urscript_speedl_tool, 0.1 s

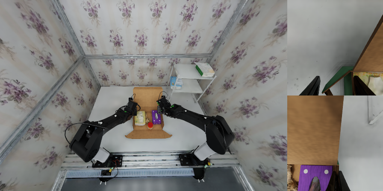R 164 692 423, -1 81 59, 100 1 2, 5. L -103 706 421, -1 75 66, 100 1 0, 55. Camera 788, 0 77 64, 100 -1 0

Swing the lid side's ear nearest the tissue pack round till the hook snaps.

speedl(in_tool([0.000, 0.000, 0.000, 0.00, 0.00, 0.00]), a=5) # right
rq_move(255) # right
speedl(in_tool([-0.013, 0.017, -0.016, 0.00, 0.00, 0.00]), a=5) # left
rq_move(103) # left
